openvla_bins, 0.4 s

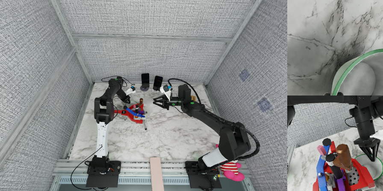R 74 37 761, -97 0 25, 20 -58 79, 24. L -125 56 995, 40 58 70, 58 43 -69, 6. Camera 882, 2 -62 -79

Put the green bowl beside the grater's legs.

128 128 128 128 128 128 62 132 136 129 128 127 129 0
